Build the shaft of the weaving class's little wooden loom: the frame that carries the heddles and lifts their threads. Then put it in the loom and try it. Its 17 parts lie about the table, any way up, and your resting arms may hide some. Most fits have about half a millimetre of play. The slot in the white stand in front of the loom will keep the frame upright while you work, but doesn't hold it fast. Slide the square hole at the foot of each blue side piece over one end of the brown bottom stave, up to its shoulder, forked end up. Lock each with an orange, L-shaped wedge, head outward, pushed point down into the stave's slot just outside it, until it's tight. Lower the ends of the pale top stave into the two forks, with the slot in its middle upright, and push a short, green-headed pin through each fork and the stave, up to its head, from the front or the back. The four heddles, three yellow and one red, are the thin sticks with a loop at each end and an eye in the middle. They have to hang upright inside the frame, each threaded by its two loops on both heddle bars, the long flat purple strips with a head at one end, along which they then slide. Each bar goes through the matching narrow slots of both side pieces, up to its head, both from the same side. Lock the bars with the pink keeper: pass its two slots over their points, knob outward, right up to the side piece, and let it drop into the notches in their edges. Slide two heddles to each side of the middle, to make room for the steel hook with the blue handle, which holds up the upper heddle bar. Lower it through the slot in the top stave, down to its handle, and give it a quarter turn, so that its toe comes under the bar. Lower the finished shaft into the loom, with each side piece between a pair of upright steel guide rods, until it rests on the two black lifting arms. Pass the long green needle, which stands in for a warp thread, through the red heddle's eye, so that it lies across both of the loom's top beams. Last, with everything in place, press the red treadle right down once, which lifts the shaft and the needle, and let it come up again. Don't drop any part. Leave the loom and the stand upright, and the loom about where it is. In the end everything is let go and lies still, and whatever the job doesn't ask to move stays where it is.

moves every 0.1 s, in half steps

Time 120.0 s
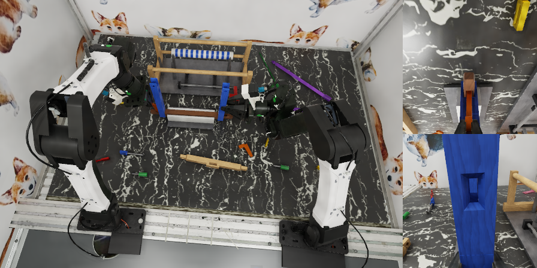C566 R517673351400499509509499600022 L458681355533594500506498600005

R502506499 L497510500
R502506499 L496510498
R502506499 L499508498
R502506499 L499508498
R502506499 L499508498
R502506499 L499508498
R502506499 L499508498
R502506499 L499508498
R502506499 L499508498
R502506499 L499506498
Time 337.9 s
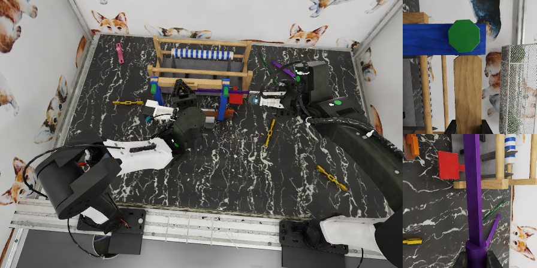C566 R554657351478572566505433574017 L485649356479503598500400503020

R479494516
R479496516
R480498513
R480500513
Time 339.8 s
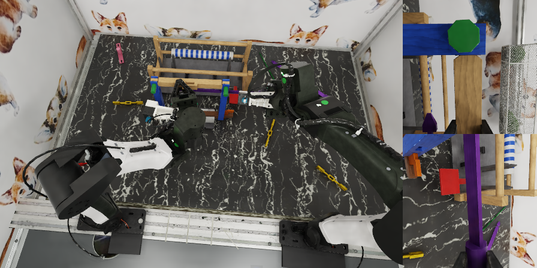C566 R547658352477571567505432574017 L485649356479503598500400503020

hold
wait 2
R498498501499498498530
R500500500499498498530
R500500500499500498524
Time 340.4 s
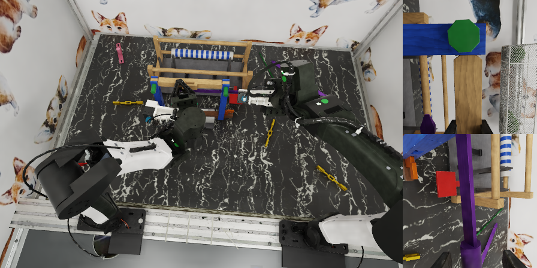C566 R547656353476570568505431573045 L485649356479503598500400503020

R504508495
R505510494
R505510494
R506506488
R508502484497502500500
R510496474496502498500 L500500500500500500515
R514490466493502498500 L500500500500500500515
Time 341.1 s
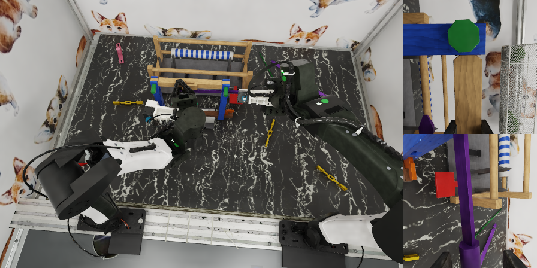C566 R547656353476570568505431572045 L485649356479503598500400503026

R517482454493502498500 L500500500500500500514
R521478446492502496500
R519476452495502496500 L496502495
R516480462496502498500 L493502491500498500500
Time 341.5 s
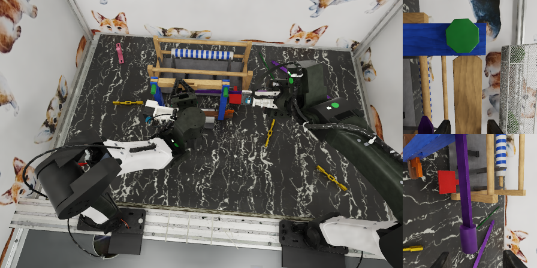C566 R548651348476569568505431572045 L485649356479503598500400503034

R512492473 L495502484
R511500479493502498500 L497500480
R511502481493502498500 L499498476499496498500
R509502483496502498500 L499500473
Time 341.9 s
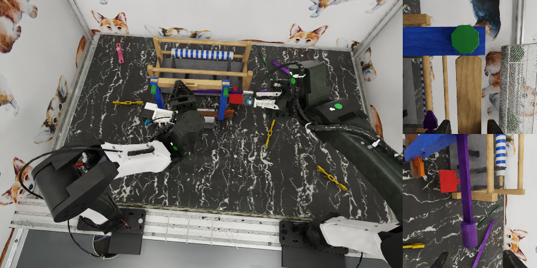C566 R548650347476569568505431572045 L485648353479503598500400503034

R511502484 L499500473
R511502484 L498506471
R509502483 L496508472
R511502484 L496508475
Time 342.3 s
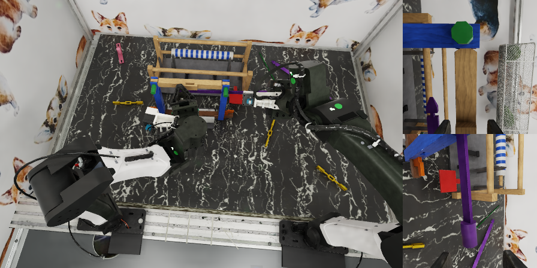C566 R548650347476569568505431572045 L486648349479503598499400503034

R511502484 L496508472
R511502484 L497508470498494501500
R509502483 L499508463498494501500
R511502484 L498508458500494503500
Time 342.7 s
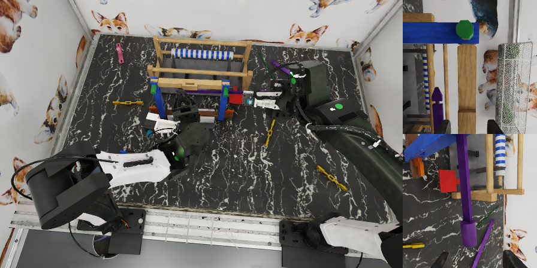C566 R548649347476569568505431572045 L487648345479503598499400502034

R509504485 L501496456498494501500
R509508485493502498500 L505484458498494501500
R509510485493502498500 L505460481495498504500
R507510487493502498500 L504442505492502509500
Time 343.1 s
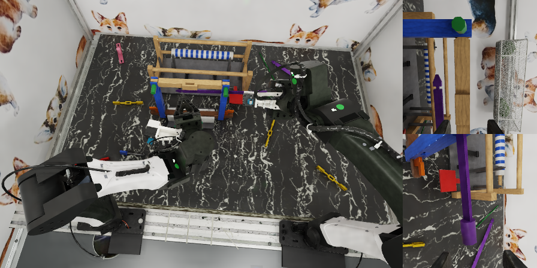C566 R549649347476569568505431572045 L488644339480503598499400503034

R509508488496502498500 L497428525488504514500
R507508489 L494428535483506521500
R507508489 L495456529484506522500
R507508489 L501484534480506526500
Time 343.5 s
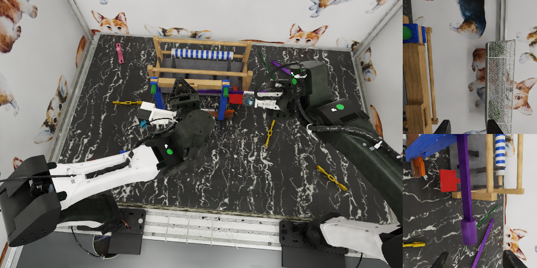C566 R549649347476569568505431572045 L487631344480506598502400506034

R507508489 L502504542476508528500
R509508488 L502504554475506530500
R507508489 L503502559475506530500
R507508489 L500510568468508530500
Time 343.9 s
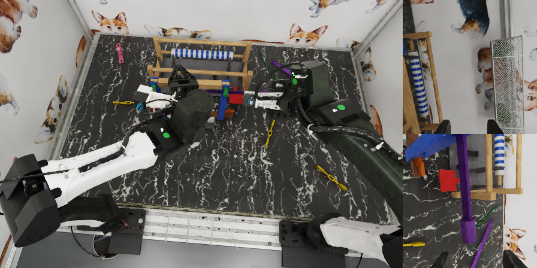C566 R549649346476569568505430572045 L485628352481512597511402515034

R507510492495502496500 L490514579464508528500
R507512492493502498500 L484514581462508527500
R507510492496502498500 L477524578459510522500
R505508494 L474534574458510520500
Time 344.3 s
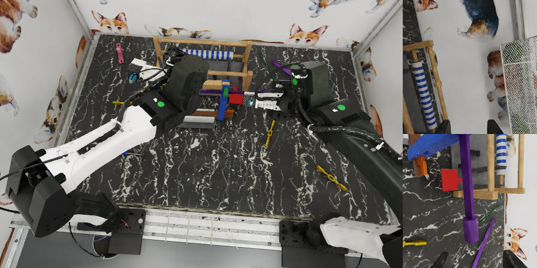C566 R549649346476570568505431572045 L481626365480524595519406528034

R506508495 L471538570455510517500
R506508495 L465542565455510514500
R506508495 L459546562455510510500
R506508495 L455548556455508507500
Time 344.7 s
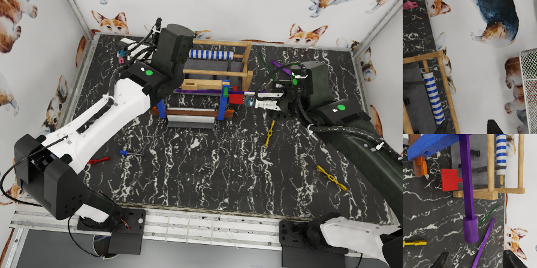C566 R549649346476570568505431572045 L473628377479539590522413543034

R506508495 L450552549454506503500
R504508495 L446554545453506501500
R505508496 L450556536456506499500
R505508496 L444560529454504496500
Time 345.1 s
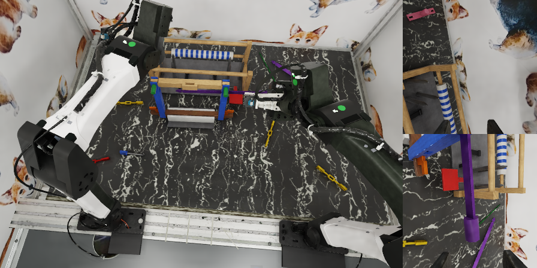C566 R549649346476570568505431572045 L462632385480555581520421558034

R503506498 L440566521452504494500
R503506498 L448560515457504493500
R503506498 L445566507457504490500
R503504498 L444570500455504487500
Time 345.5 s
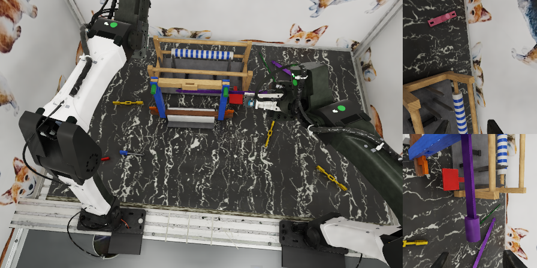C566 R549649346476570568505431573045 L452638389482569570516432571034

R503506498 L453564498460502488500
R503506498 L451570492458500485500
R503504498 L453576486455502484500
R503504498 L465566484461502485500
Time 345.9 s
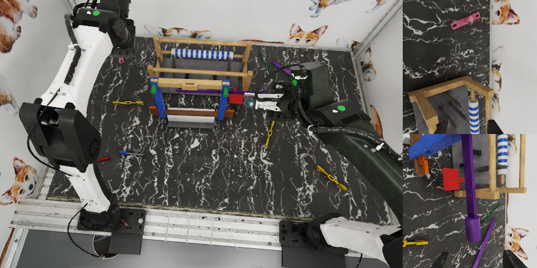C566 R549650345476570567505431573045 L442645389487581557510443582034

R503504498 L462574477459500483500
R503504498 L465582469457500483500
R503504498 L475570474463500485500
R503504498 L478574472465500487500
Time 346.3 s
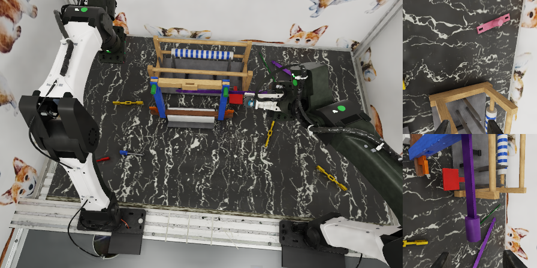C566 R549650345476570567505431573045 L436654386493590544505457590034

R503504498 L487574467465502487500
R502504499 L489578463465502487500
L485588458461500489500
L486600450457500488500
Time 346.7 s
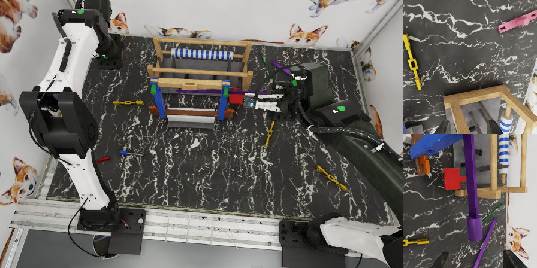C566 R549650345476570567505432573045 L434661383498594533503467594034

L489610443455500487500
L493606445455502487500
L494598444457500488500
L497586447463500488500
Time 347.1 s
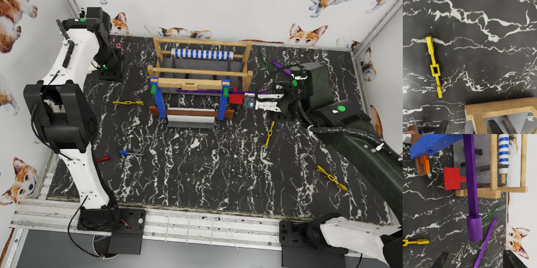C566 R549650345476570567505432573045 L432673377504598518502482598034

L497576447466498489500
L497566454470498491500
L498558458471496492500
L499548463475498494500
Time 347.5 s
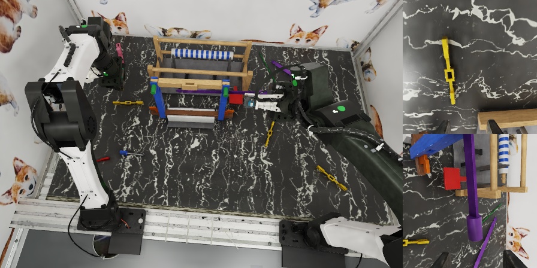C566 R549650345476570567505432573045 L432679374508599511502489599034

L499546466476498496500
L497544467478498497500
L497546470480496498500
L495548471480496498500
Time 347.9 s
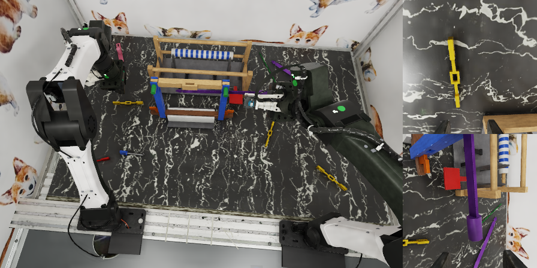C566 R549650345476570567505432573045 L432682372509599508502492600034

L495548474480496498500
L494544479483496498500
L494540479483496498500
L496534478484498499500
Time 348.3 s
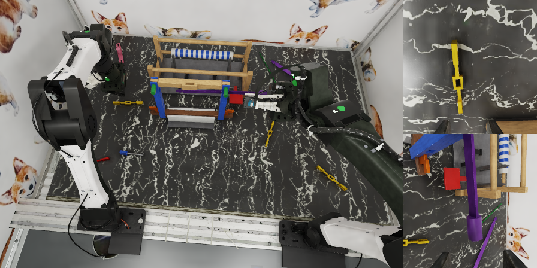C566 R549650345476570567505432573045 L432685372509599507501493600034

L497530480486498498500
L496528478486498498500
L497528477484498499500
L497526480484496499500
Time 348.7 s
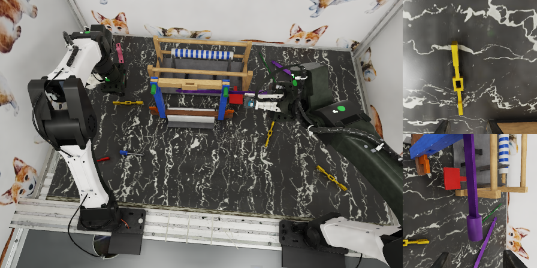C566 R549650345476570567505432573045 L432685372509599507501493600034

L497526480486496498500
L497524480486498498500
L497526480486498498500
L496526478484496499500
L496526478484496499500
L496524478484496499500
L498524478486496498500
L498526478484496499500
L498526478484496499500
L497524477486496498500
L497524477486498498500
L498524478484498499500
L497522480486496498500
L497522480486496498500
L497522480486496498500
L497522480486496498500
L497522480486496498500
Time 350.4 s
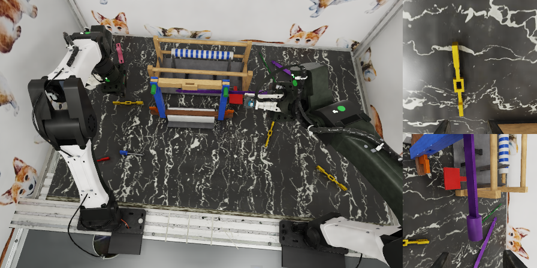C566 R549650345476570567505432573045 L432686372509599506501494600034

L498520481486498498500
L498518481487498500500
L498518481487498500500
L498516481487498500500
L498516481487498500500
L499516483487498500500
L499516483487498500500
L499516483489498499500
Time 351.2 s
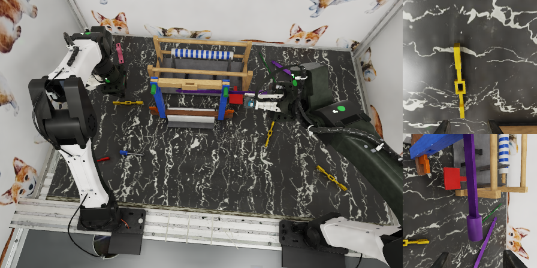C566 R549650345476570567505432573045 L432686371509599505501495600034

L499514483489498499500
L499514483489498499500
L499514483489498499500
L498514484489498499500
L498514484489498499500
L499512486490498500500
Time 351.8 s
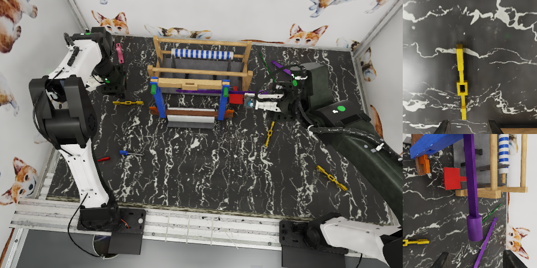C566 R549650345476570567505432573045 L432687371509600504501496600034

L499510488492498499500
L499508488492498499500
L499508488492498499500
L499508488493498501500
L500508490493498501500
L500508490493498501500
L500508490493498501500
L500508490493498501500
L500508490492498499500
L500508490492498499500
L500508490493498501500
L501506492494498499500
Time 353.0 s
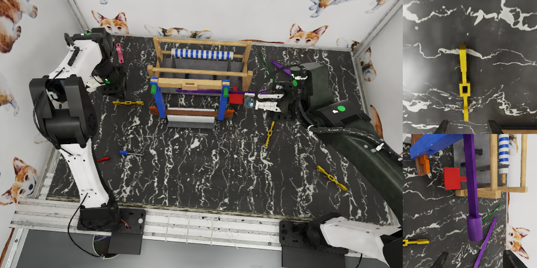C566 R549650345476570567505432573045 L432688370509600503501497600034

L499506493
L499506493
L499506493
L499506493
L499506493
L502508496
L504510499
L506518501
L505520504
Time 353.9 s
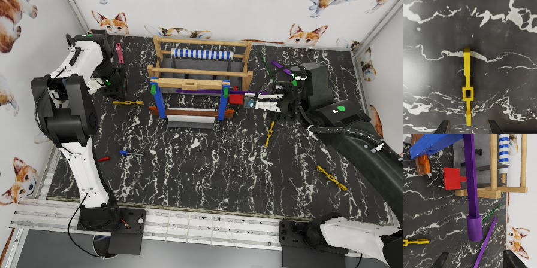C566 R549650345476570567505432573045 L432690369509600500500500600034

L508530504
L510540503
L508536501
L507534502
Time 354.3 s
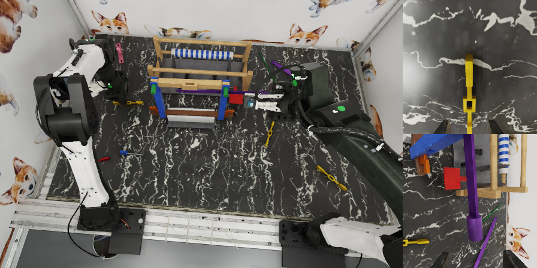C566 R549650345476570567505432573045 L432694369509600500499500600034

L505528506
L506528505
L505528504
L505526504
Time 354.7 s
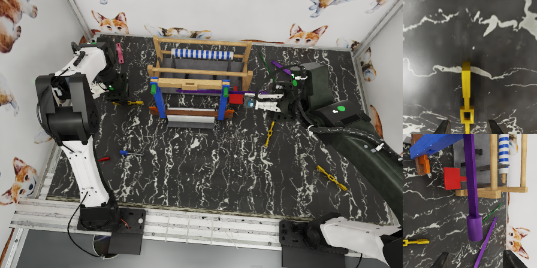C566 R549650345476570567505432573045 L431697370509600500499500600034

L507524499
L506524498
L506520495
L507514499
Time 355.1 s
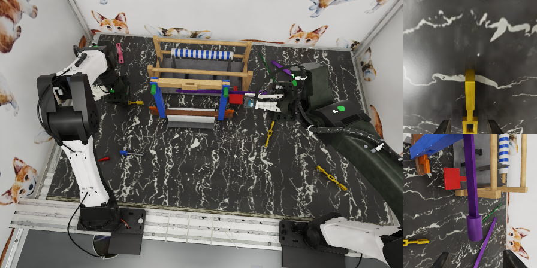C566 R549650345476570567505432573045 L431700369509600500499500600034

L507508502
L507506502
L507506499
L507506499
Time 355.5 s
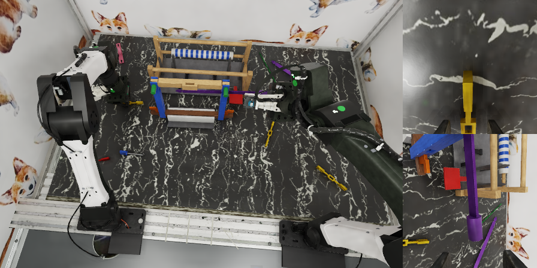C566 R549650345476570567505432573045 L431700369509600501499499600034

L507506499
L507504499
L506504498500502500493
L506504498498502501493
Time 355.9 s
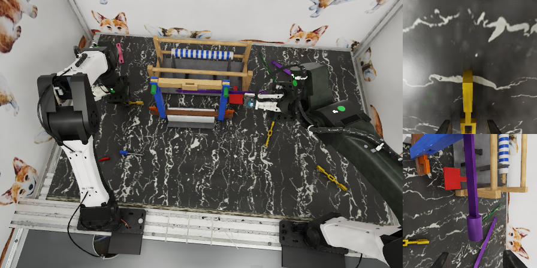C566 R549650345476570567505432573045 L432700369509600501499499600029

L506504498
L506504498
L506504498
L504504499
L504504499500502500494
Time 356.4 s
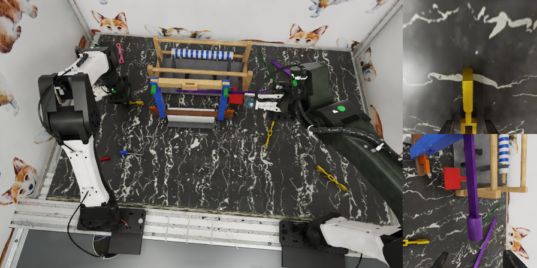C566 R549650345476570567505432573045 L432701369509600500499500600026

L502502499500500500494
hold
hold
hold
hold
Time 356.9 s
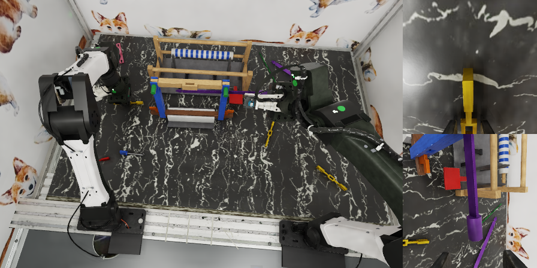C566 R549650345476570567505432573045 L432701369509600500500500600022

L500500500500500500477
L500500500500500500477
L500498500500500500488
L500498500500500500488
L500498500500500500488
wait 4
R499500498 L499484506504500499490
R496498498500498503500 L499470511507500499490
R499496483491502507493 L499458508507500499490
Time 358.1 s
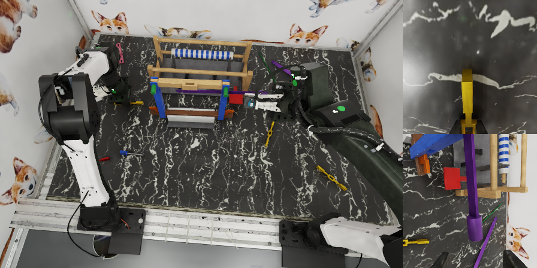C566 R549650345476570567505432573044 L432701369509600500500500600012

R504494469483508511493 L501446507507500499490
R513484452474516515500 L499434506507500499490
R517468441472520519500 L496424505507500499490
R526462439470528521500 L496414505508500501490
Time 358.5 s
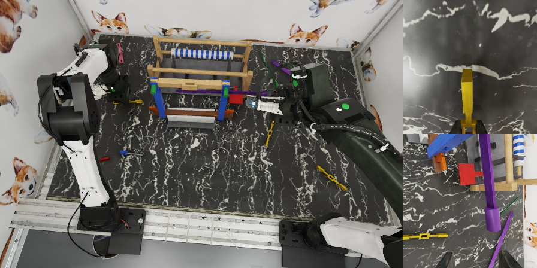C566 R551651339478577559513442581039 L433697369509600499500501600012

R532468437469534522500 L497410502508502501490
R534492446464538518500 L497414502507502499490
R532512457461542515500 L496420501507502499490
R531520465463544514500 L506428488511508507490
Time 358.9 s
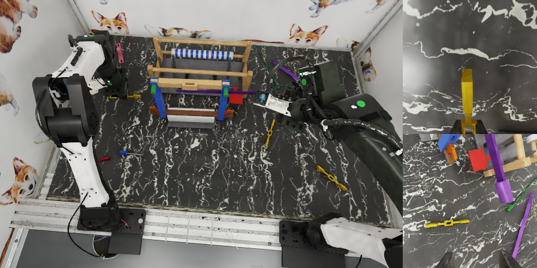C566 R555650333482585550532457584039 L433689369509600500500500600012

R533524474464546513500 L515434473513514513490
R535524480470546511500 L521424456518520519490
R533518484473546508500 L525418448520522522490
R525510490482536506500 L513430462519518521490
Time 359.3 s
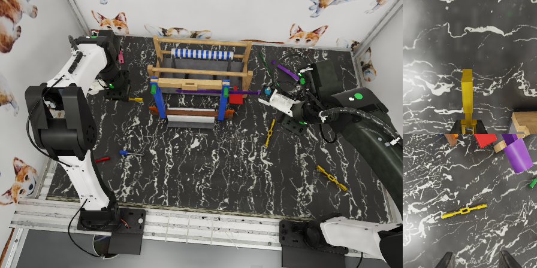C566 R560655330488591540551472581039 L437681361504600504508496600012

R522506493484534505500 L506434462522518521490
R524508494484532505500 L503440455520518522490
R522508496484532505500 L506442442520520522490
R525510496484534505500 L505436441524520524490
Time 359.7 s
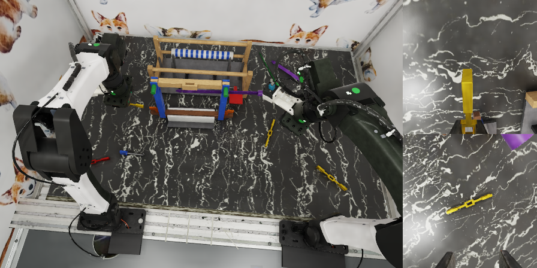C566 R562658330491594533564480574039 L440674352496599510517491598012

R524510494485534504500 L502438438527522525490
R524510494485534504500 L498444433527520525490
R522510496485534504500 L492452431528520526490
R522512496485534504500 L489460430531520527490
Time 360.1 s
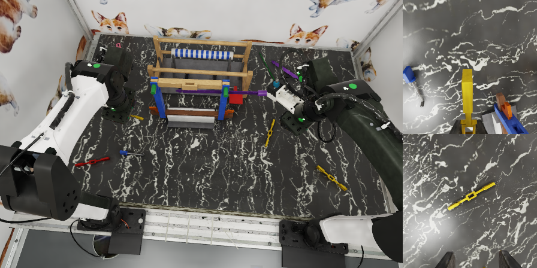C566 R565661329494596527575486565039 L442667338489597520529484595012

R522512496484534502500 L484466431530520525490
R524512494484536502500 L478474433532520525490
R526514495483540501500 L475480436536522527490
R525512493486536501500 L475486448532518525490
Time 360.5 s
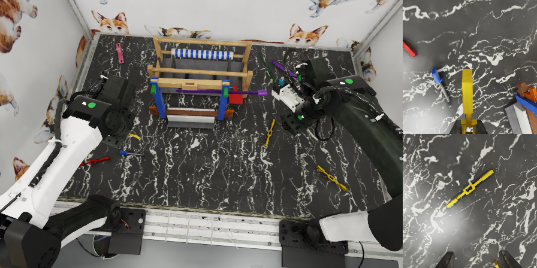C566 R568665329497598520585492552039 L441666323483593533541476588012

R525514493484538499500 L475494461537522525490
R527516492482542499500 L474502472541524527490
R529520492479546499500 L481514482544528527490
R531522491479550499500 L486510498546530527490
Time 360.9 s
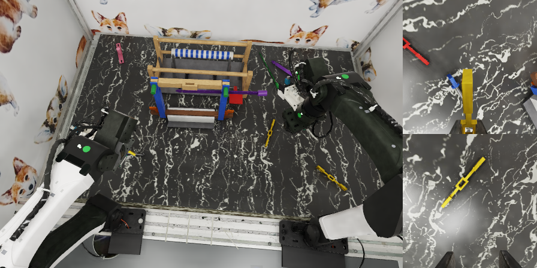C566 R571669329500599511594496535039 L439671314480585549556469577012

R530522489479550499500 L497506522549530528490
R527520486478550497500 L505502536551530526490
R523520490478552497500 L518492552551530524490
R520520490478552497500 L528484562553530522490
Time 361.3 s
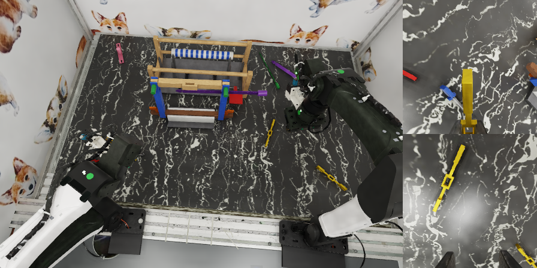C566 R574674329503600501599497512039 L440677315482573566573465559012

R514522489477552500500 L540474571553530522490
R510520490477552500500 L550466575553532522490
R502522496476554501500 L560454580553530522490
R497522502476554501500 L567446582553530522490
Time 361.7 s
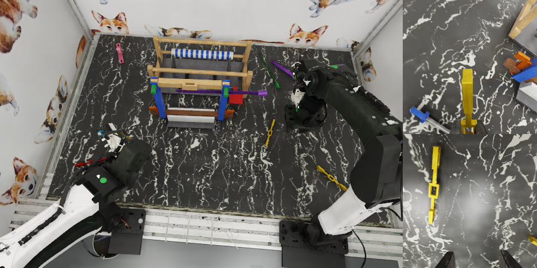C566 R575679330503600491599496487039 L447679323487560579586467539012

R471524515479546506500 L566440578550526519490
R452524522482538509500 L562434573548522516490
R441518525486532511500 L555432564544518511490
R442516533492526509500 L556432563545518513490
